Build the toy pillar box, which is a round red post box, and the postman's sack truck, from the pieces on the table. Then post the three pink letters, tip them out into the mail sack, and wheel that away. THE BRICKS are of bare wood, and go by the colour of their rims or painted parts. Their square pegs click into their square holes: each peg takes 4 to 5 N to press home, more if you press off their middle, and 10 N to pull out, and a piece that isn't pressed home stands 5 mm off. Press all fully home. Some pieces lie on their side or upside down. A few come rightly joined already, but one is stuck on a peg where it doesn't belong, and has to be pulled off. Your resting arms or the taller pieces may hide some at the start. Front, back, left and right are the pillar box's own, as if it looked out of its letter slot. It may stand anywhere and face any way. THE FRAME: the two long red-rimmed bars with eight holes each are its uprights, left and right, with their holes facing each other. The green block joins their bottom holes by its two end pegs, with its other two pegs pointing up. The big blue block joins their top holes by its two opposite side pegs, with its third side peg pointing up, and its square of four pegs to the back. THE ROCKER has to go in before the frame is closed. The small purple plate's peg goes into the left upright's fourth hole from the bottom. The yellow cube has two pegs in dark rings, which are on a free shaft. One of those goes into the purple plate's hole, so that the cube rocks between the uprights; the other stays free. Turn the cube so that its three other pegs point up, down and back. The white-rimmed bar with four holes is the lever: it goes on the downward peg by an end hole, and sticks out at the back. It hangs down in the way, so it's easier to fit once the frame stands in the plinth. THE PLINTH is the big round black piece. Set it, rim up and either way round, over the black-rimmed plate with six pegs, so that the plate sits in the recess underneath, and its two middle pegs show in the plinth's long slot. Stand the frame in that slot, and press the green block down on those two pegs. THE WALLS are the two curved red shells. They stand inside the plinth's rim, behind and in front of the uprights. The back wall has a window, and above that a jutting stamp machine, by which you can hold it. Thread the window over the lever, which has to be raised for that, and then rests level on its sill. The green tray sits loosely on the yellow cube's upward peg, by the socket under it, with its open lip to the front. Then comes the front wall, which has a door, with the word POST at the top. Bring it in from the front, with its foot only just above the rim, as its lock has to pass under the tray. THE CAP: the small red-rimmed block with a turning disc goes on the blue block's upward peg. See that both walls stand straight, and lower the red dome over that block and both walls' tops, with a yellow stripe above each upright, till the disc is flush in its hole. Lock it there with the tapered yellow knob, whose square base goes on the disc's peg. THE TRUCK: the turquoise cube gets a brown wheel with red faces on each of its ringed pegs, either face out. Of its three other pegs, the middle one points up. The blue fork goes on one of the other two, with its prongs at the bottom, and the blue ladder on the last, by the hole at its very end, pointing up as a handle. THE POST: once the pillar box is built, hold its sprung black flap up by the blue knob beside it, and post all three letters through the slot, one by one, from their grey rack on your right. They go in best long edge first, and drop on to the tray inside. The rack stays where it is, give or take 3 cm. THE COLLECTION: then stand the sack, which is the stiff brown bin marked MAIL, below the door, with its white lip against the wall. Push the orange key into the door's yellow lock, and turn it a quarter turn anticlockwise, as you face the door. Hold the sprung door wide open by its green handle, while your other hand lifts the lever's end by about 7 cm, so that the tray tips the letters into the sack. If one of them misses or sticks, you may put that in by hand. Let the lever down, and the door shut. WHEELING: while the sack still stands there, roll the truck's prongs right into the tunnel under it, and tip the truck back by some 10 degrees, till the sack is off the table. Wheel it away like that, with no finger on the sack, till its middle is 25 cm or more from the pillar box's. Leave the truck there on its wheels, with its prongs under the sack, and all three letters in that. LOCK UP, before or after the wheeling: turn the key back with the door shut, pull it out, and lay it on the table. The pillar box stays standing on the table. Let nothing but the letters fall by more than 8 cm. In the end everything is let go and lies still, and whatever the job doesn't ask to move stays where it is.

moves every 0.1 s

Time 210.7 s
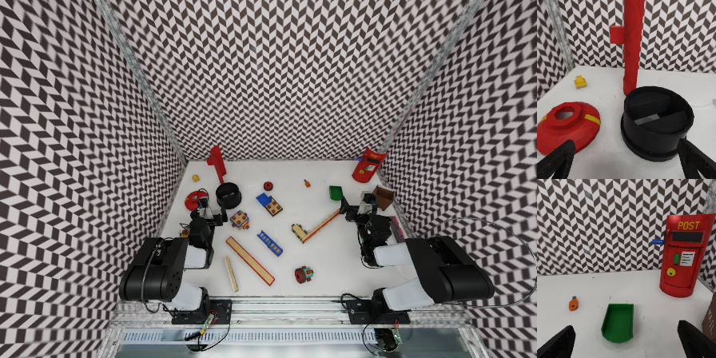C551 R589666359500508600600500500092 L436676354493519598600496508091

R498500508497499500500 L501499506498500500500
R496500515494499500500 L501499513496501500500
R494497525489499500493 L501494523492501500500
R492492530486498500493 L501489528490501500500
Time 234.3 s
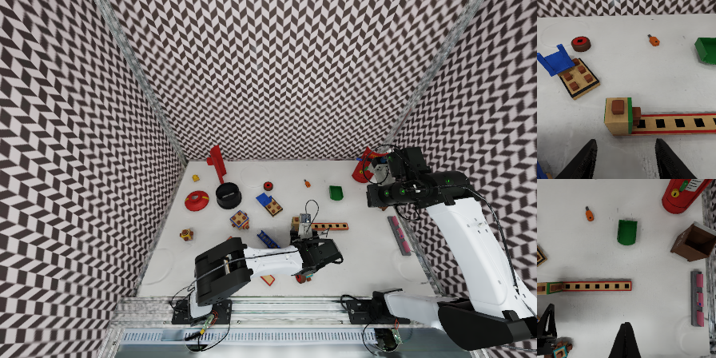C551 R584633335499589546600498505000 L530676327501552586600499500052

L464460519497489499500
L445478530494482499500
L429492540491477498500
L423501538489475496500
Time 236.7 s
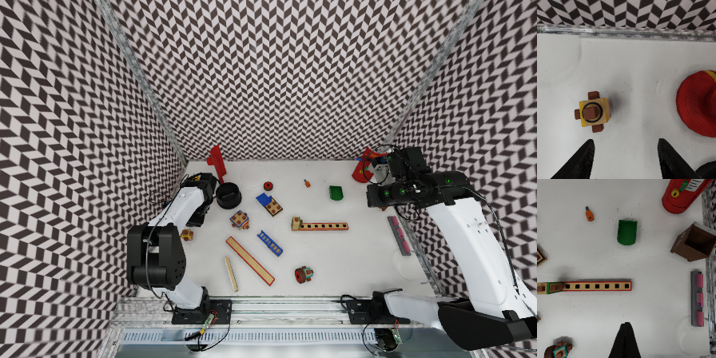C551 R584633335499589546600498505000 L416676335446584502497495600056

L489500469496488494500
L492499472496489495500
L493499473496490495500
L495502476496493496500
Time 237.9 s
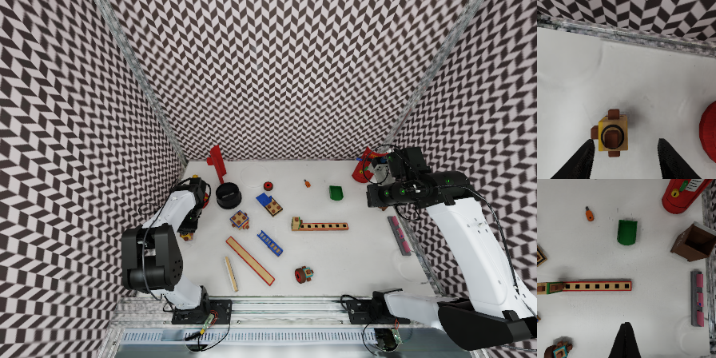C551 R584633335499589546600498505000 L410680328450586494483497598056

L500501488498499497500
L501500488498499497500
L501500487498499497500
L501500487497499497500
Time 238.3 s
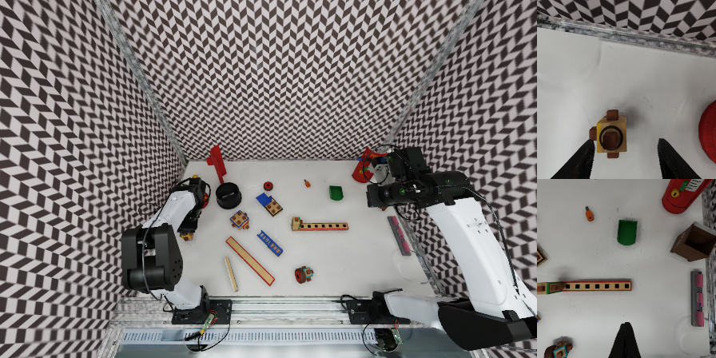C551 R584633335499589546600498505000 L409681328450586494483497599056

L501499487497498497500
L501499487498498497500
L501499487498498497500
L501499487498498497500
L501499487498498498500
L501499487498498498500
L501499488498499498500
L502498489498499498500
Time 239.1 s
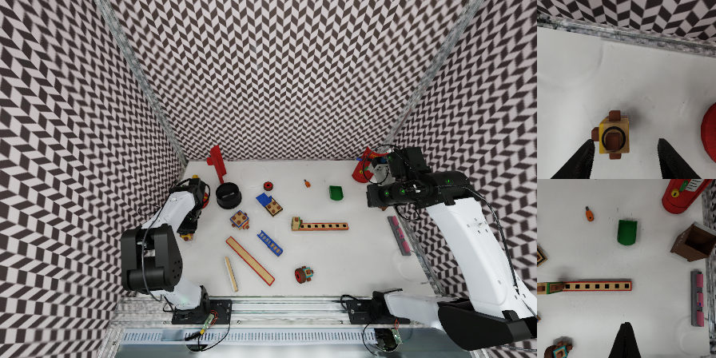C551 R584633335499589546600498505000 L409681327450587494483497598056

L501499490498499498500
L501498490498499498500
L501499490498499498500
L501498490498499498500
L501498490498499498500
L501498490498499498500
L501498490498499498500
L501498490498499498500
L501499491
L501500493
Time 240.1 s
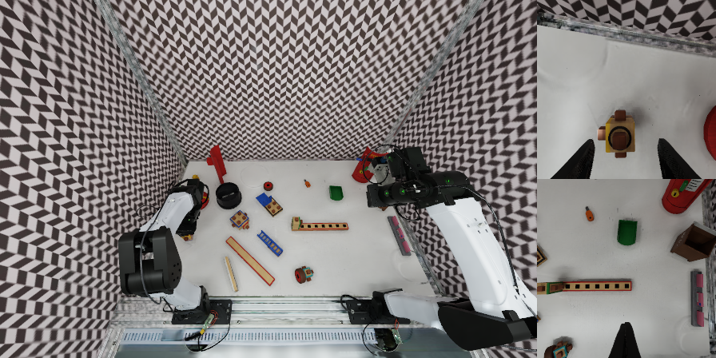C551 R584633335499589546600498505000 L410680326452587493482498598056

L501501496
L501501497
L501501498
hold
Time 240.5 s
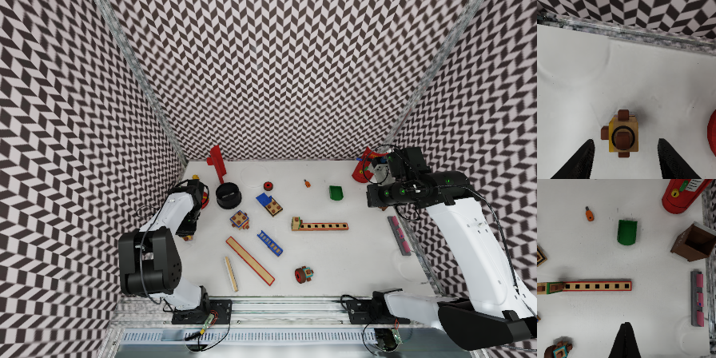C551 R584633335499589546600498505000 L410680325452587492482499598056

hold
L499502500
L498503500
L496507498
L495510498
L494513499500499500500
L494511502
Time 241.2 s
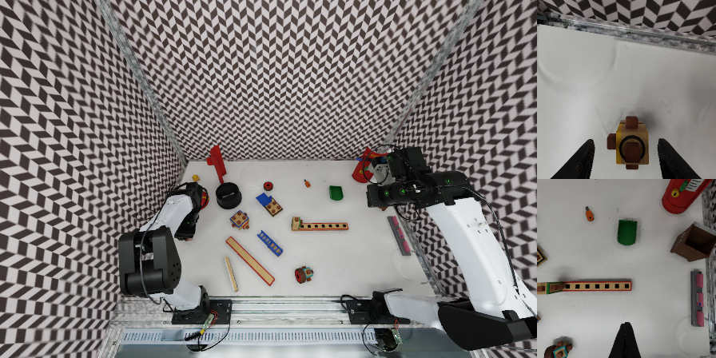C551 R584633335499589546600498505000 L408683323452587490481501598056

L495509504
L496510504
L496510505
L496510505
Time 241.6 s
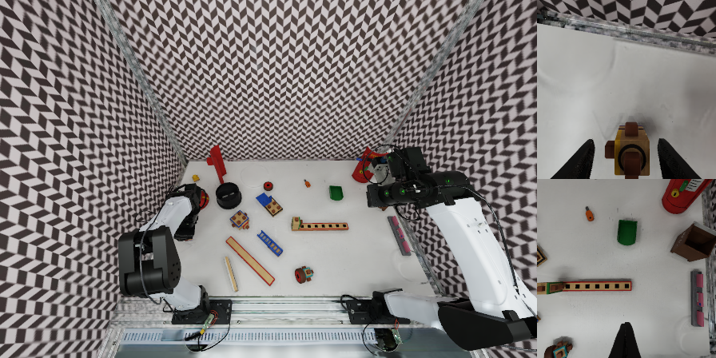C551 R584633335499589546600498505000 L407685322452587491480500598056

L496510504
L496510504
L497510503
L498508504
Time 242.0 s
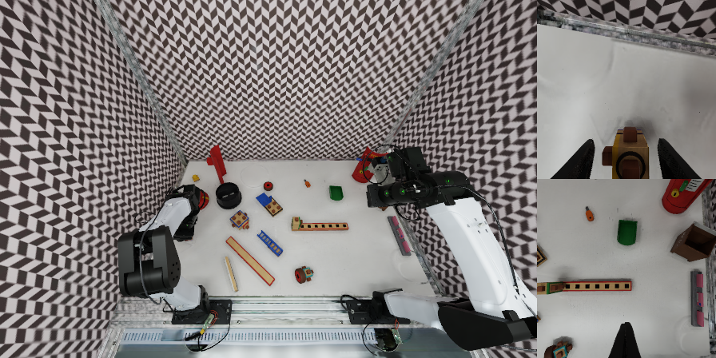C551 R584633335499589546600498505000 L406686323452587491480499598056

L498507503
L499506504
L499506503
L499506503
L499506503
L499506503
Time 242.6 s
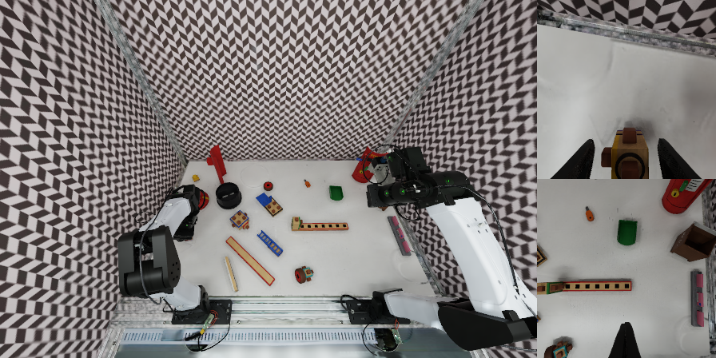C551 R584633335499589546600498505000 L406686323452587492481499598056

L499506503
L499506502
L500504502
L500502501
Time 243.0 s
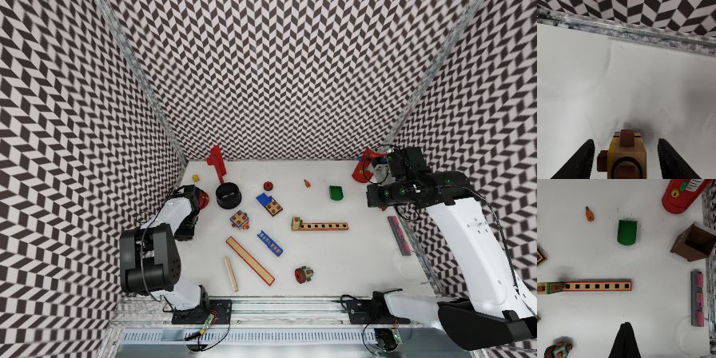C551 R584633335499589546600498505000 L406687323452587491481499598056

hold
hold
L500501500500500500460
L500501500500500500460
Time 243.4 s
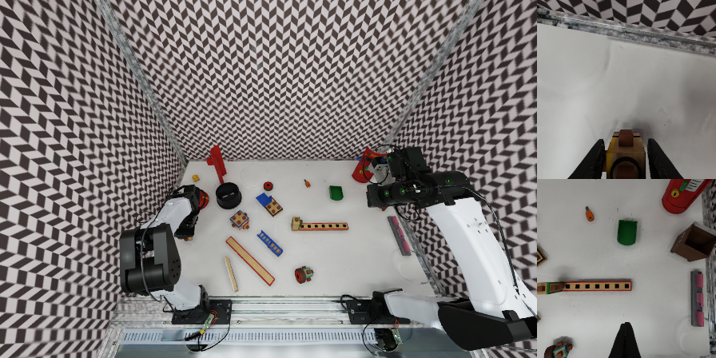C551 R584633335499589546600498505000 L406687324452587492481499598035

L500501500500500500462
L500501500500500500469
L500501499500500500469
L500501500500500500469
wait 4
L500497500
L500493500
L500488499
L500482500
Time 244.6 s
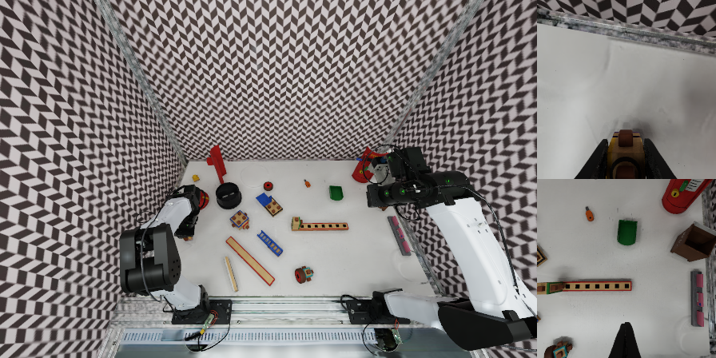C551 R584633335499589546600498505000 L406687323452587491481499598032

L501475499
L502469500
L504462496
L506457492
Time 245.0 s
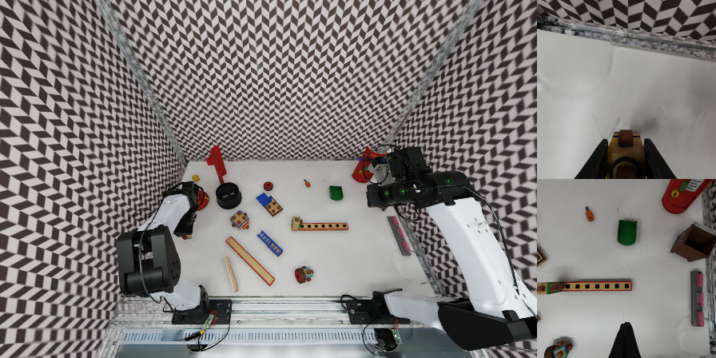C551 R584633335499589546600498505000 L406683323453587490481501598032

L516452489502505499490
L524451486501510498490
L541457485500519495490
L552463485499527493490
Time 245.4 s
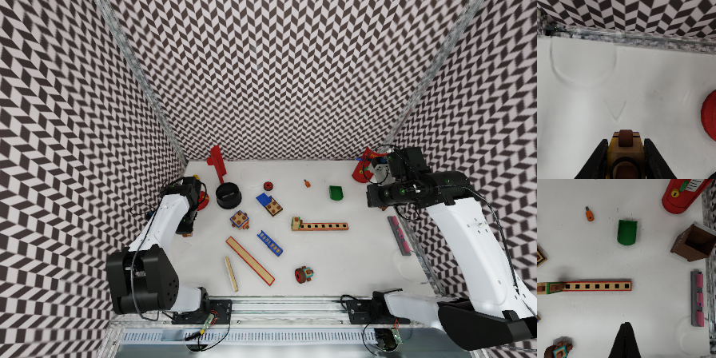C551 R584633335499589546600498505000 L414670321454589498493498600032

L563469478498536491490
L568471472498542490490
L566475461497545490490
L561480454495547490490
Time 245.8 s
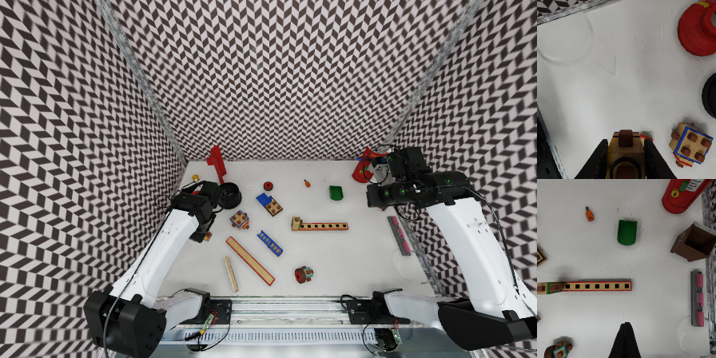C551 R584633335499589546600498505000 L436661314466592518537495593032

R501508501497502502500 L551485448494547491490
R502517502495503504500 L544487445493547491490
R503530502490506507500 L534490442493547492490
R504540502487508510500 L528492440494548492490
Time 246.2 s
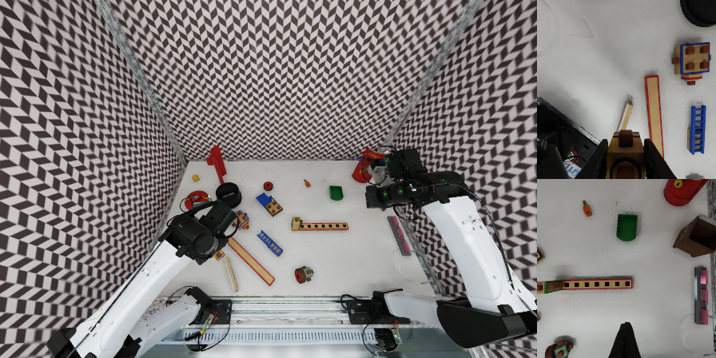C551 R584638335498591541600501503000 L452657299487595527577492563032

R504552500483511514500 L531490455494548493490
R503559498481513517500 L536486471493548495490
R503563493479515520500 L555479502495548496490
R501562490479517522500 L574472526497550495490
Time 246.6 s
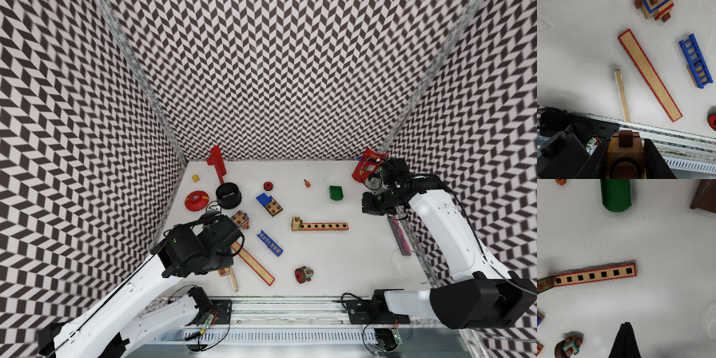C551 R587655334491597524599512490000 L461654290502597523596492526032

R499558486480519524500 L589474542500552493490
R496554483481519524500 L597478548503554490490
R484544482482518526500 L600485547506556488490
R474536481483517528500 L601487546508556487490
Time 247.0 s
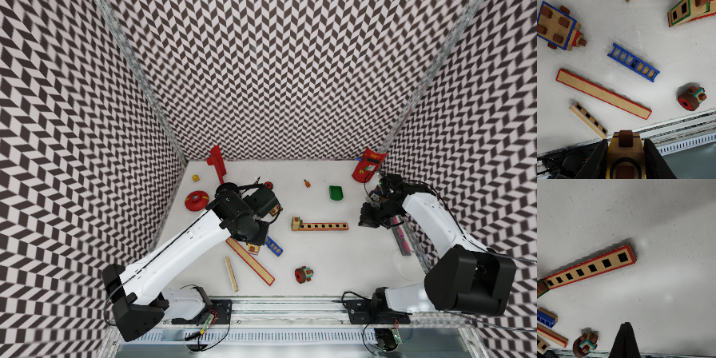C551 R588675328471595505589529464000 L491651308514598513595490472032

R464524483484516529500 L603495545510556486490
R459516483485514530500 L603502544511556486490
R460508485486513528500 L602510541513556485490
R464505486486513526500 L602514539514556484490
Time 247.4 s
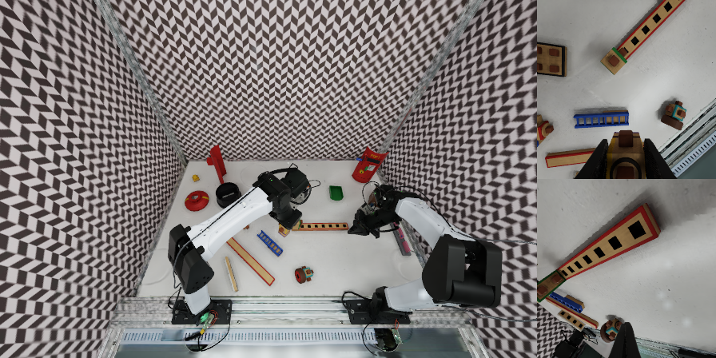C551 R578682323448585498574544449000 L520658324527596507568486428032

R469501487487511523500 L591515531515551484490
R472500487488510521500 L581514525515546484490
R475499488488508518500 L566510516513538485490
R478498488489507516500 L558506513512533485490
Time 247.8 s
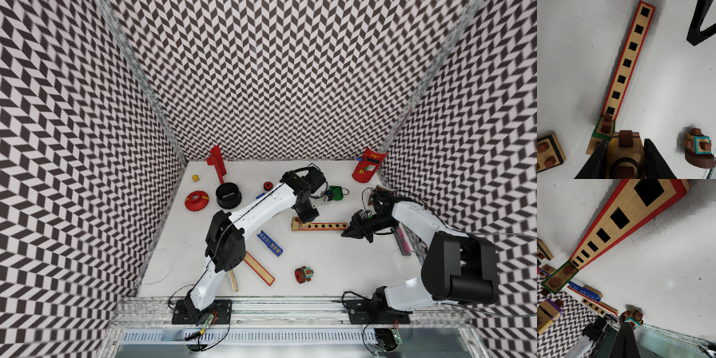C551 R571683321435576496561550439000 L540669333536593502533490406032

R481498489489506514500 L549503509511527486490
R483498488490506513500 L544502506509523487490
R485498489490505512500 L539500503508520488490
R486498489491504511500 L536498503507517489490
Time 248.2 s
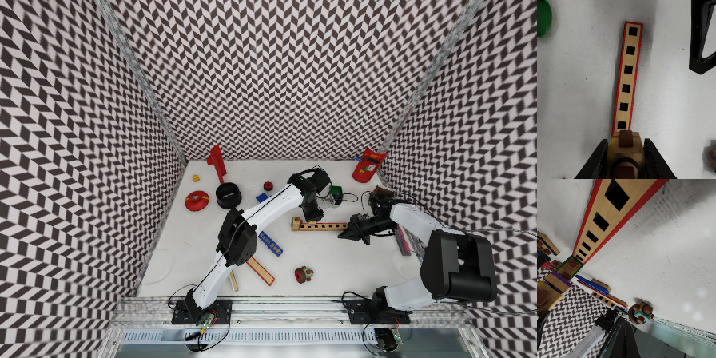C551 R568683320428569496554552433000 L549675337542591500513494401032

R487497490491504510500 L531496501506514490490
R488497490492503509500 L527495499505511490490
R490497491492503508500 L523495498504508491490
R491498491492503508500 L520496497503506492490
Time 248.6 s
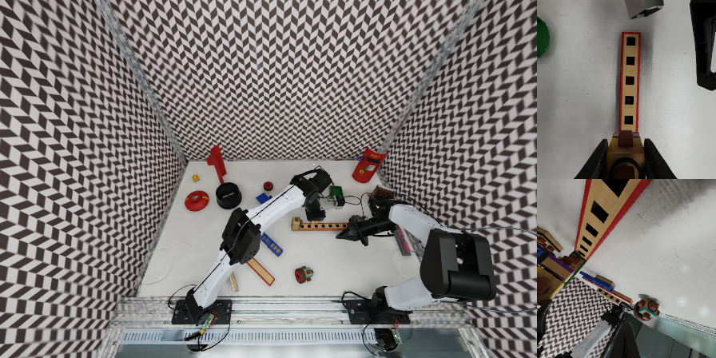C551 R566682319425565495550552431000 L552677338545589500505498400032

R491498491492503507500 L517499495502505493490
R491498490492502507500 L515501494501504494490
R492498491493502506500 L515499494501504494490
R493498491493502506500 L516495495501504493490
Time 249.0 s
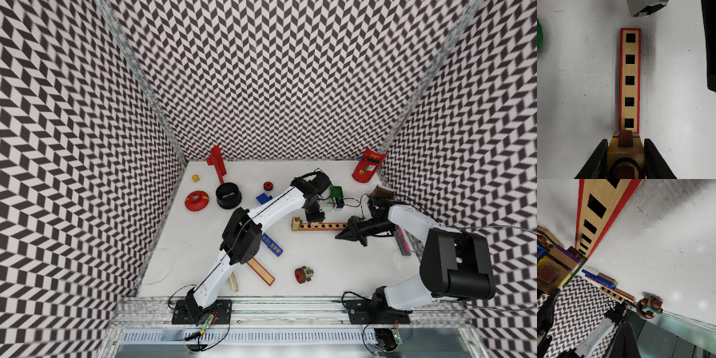C551 R565682318423563495547552429000 L552680338545589500504498400032

R494499491493502506500 L516492495501504493490
R494498491494501505500 L515491495501503494490
R495499492494501505500 L514491495501503494490
R495498492494501504500 L514491495501503494490
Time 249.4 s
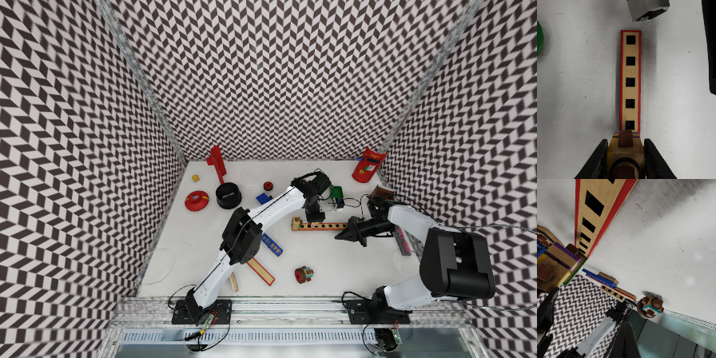C551 R564682318422563495547552429000 L553680338545589500504498400032

R495498492494501504500 L514491495501503494490
R495498492495501504500 L513491494501503494490
R495498492495501504500 L513490494501503495490
R495498492495501504500 L513490494500503495490
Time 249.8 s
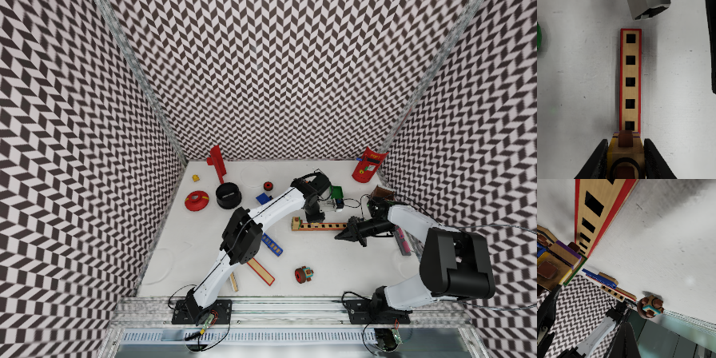C551 R564683318422562495546552428000 L553681338545589500504498400032

R495498492495501504500 L514488495501503494490
R495498492495501504500 L514487495501503494490
R495498492495501504500 L514488494501503494490
R495498492495501504500 L514488495501503494490
R495498492495501504500 L514487494501503494490
R496497493495501504500 L514488495501503494490
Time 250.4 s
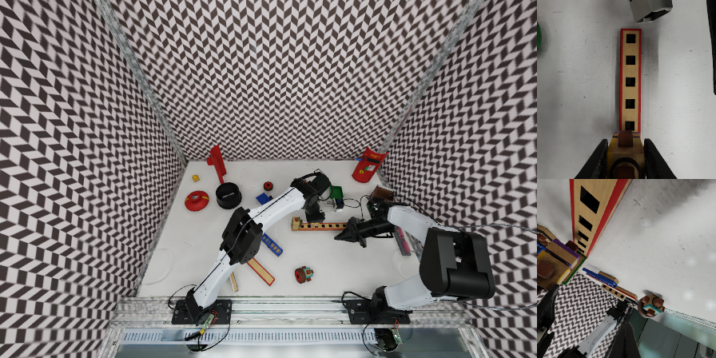C551 R564683318421561495545552428000 L553681338545589500504498400032

R497497494496500503500 L514488495501503494490
R498498494496500502500 L514488494501503494490
R498498495496500502500 L514488494501503494490
R498499495496500501500 L514488495501503494490
R498499495496500501500 L514487495501503494490
R499499495497500501500 L514488494501503494490
R499499495497500501500 L514488494501503494490
R499499496497500501500 L514487495501503494490
R499499496496501501500 L514487494501503494490
R499499496496501501500 L514487494501503494490
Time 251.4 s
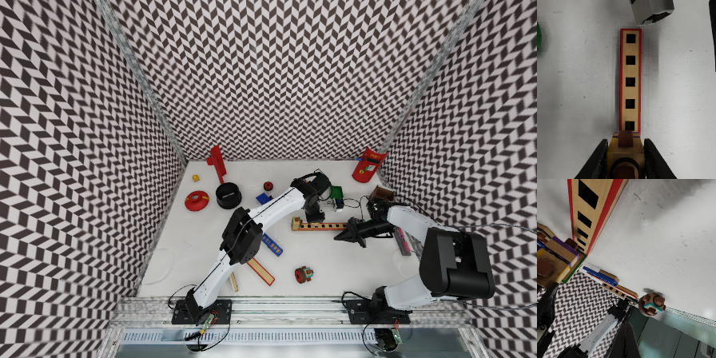C551 R563682317421560494545552427000 L553681338545589500504498400032

R499499496497500501500 L514488494501503494490
R499499495497500501500 L510492495500502496490
R499499496497500501500 L507496496500502497490
R499499496497500501500 L505498496500501498490
R499499496497500501500 L504500496
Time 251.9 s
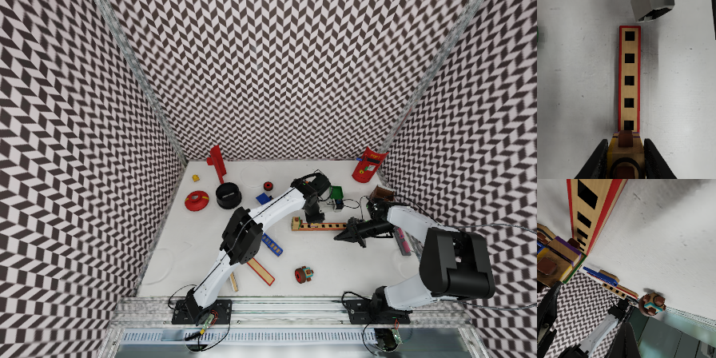C551 R563682317421560494545552427000 L552682338544590499504497400032

R499499496497500501500 L508498496501501497490
R499499496497500501500 L512494497502501495490
R499499496497500501500 L515491498502502494490
R499499497 L516491497502502494490
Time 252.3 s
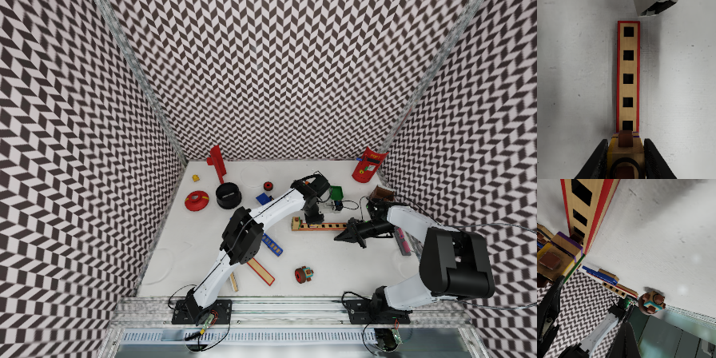C551 R563682317420560493544551426000 L552684338544590499504497400032

R500499498 L515492495502502494490
L516492495502502493490
L516492494502502494490
L516492494501502494490
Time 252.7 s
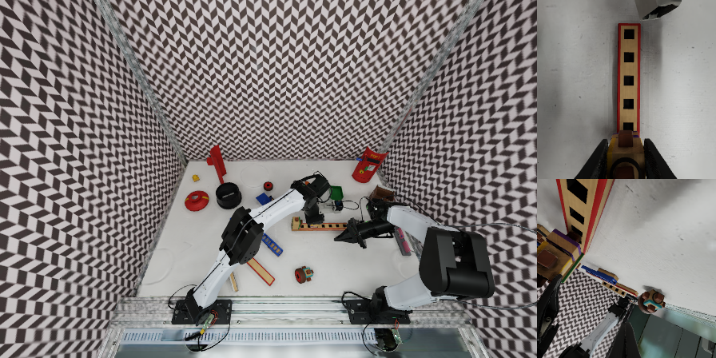C551 R563682316420560493544550425000 L552684338545589500504498400032

L516492494501502494490
L515492494501502494490
L514492494501502494490
L514492494501502494490
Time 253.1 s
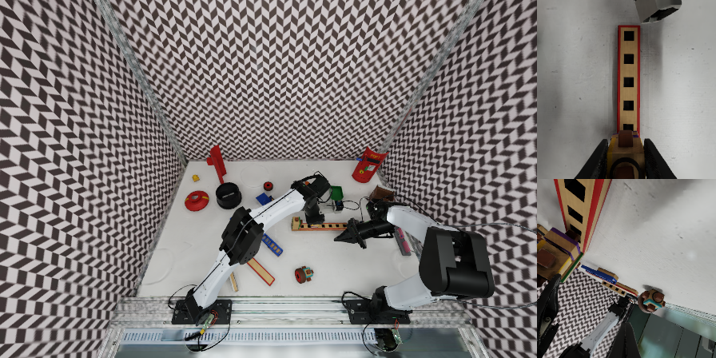C551 R563682316420560492544550425000 L553684338546589500503498400032

L514492494501502495490
L514492494501502495490
L514492494501502495490
L514492494501502495490
L514492494501502495490
L513492494501502495490
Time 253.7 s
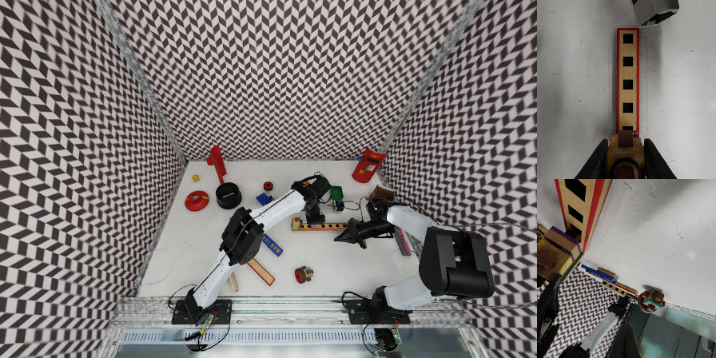C551 R563682316420560492544550426000 L554683337547589500502499400032

L511493495500502496490
L507493498500501496490
L505493500500500497490
L504494501500500497490
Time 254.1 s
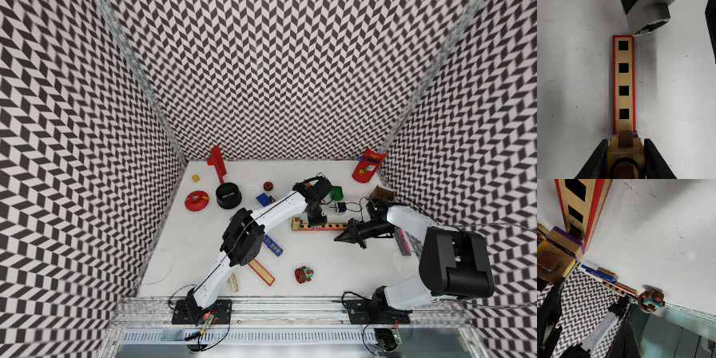C551 R563682316420560492544550426000 L556683336548588500501499400032

L504494500
L504494500
L503494500
L503494500
L503494500
L503494500
L503494500
L503494500
L503494500
L502495500
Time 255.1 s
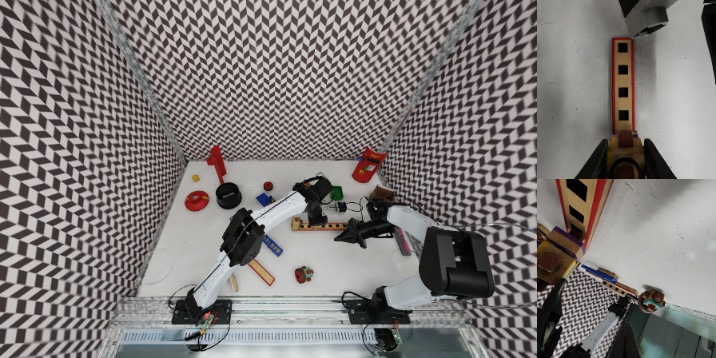C551 R563682316420560492544550426000 L556683336548587500501499400032

L502495501
L501495501
L501496501
L501496501
L500498501
L499500501500501500490
L498501501500502500490
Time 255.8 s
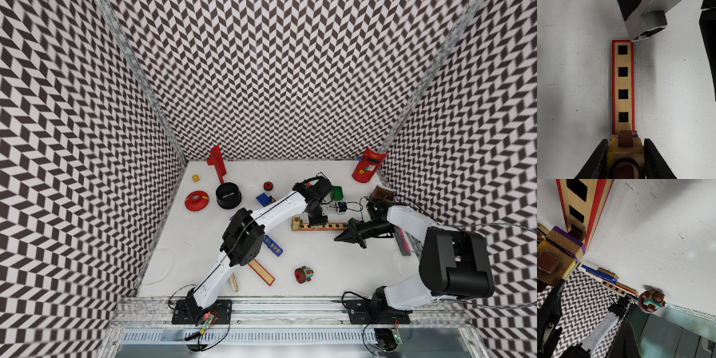C551 R563682316420560492544550426000 L556683336549587499501499400032

L498500501501503501490
L498500501501504501490
L498501501501504501490
L498500502501505501490
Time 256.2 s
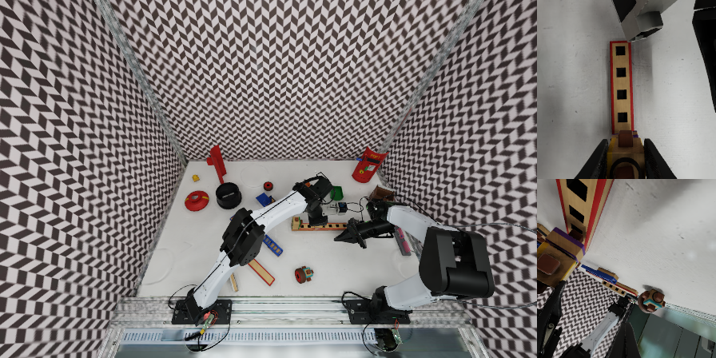C551 R563682316420560492544550426000 L557683336549587499499499400032

L498501501500505501490
L498502501500505501490
L497504500500505501490
L497505501500505501490
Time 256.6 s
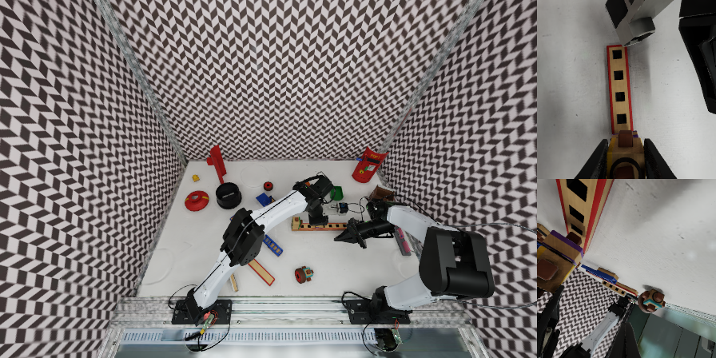C551 R563682316420560492544550426000 L557681335550586497494500400032

L497505501500505501490
L497505502500505501490
L496505503500505502490
L496504504500504501490
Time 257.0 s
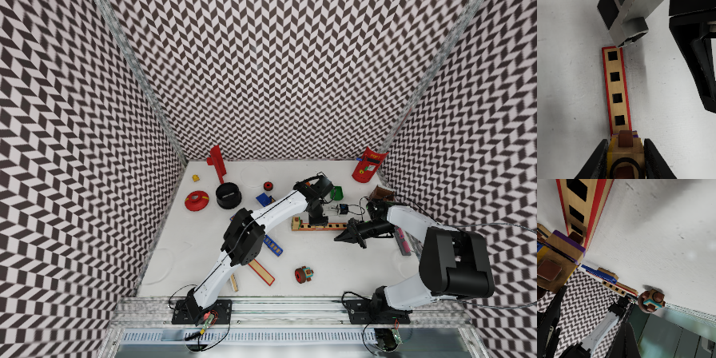C551 R563682316420560492544550426000 L557682335550586496491500400032

L496504504500504501490
L495504503499504502490
L496505503499504502490
L496505503499503502490
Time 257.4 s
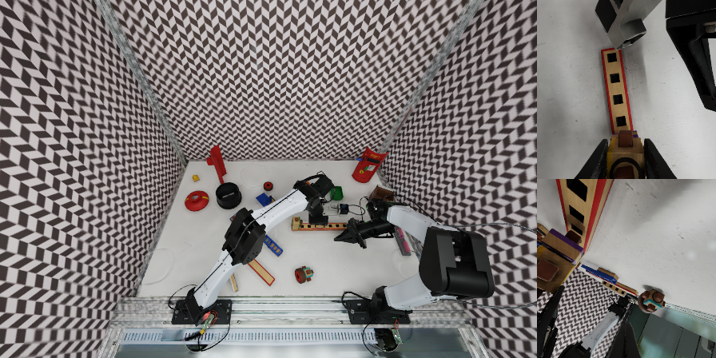C551 R563682316420560492544550426000 L558682335550586494487501401032

L494505502
L494505503
L495504503
L495504504
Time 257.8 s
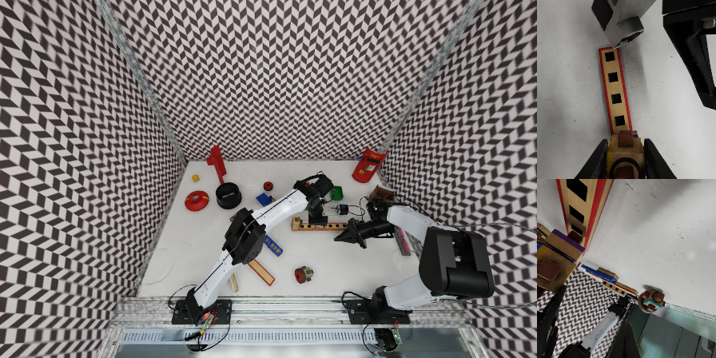C551 R563682316420560492544550426000 L557682335550586494486501401032

L496504503
L496504504
L496504504
L496504504
L496504504
L496504503
L496504503
L497503502
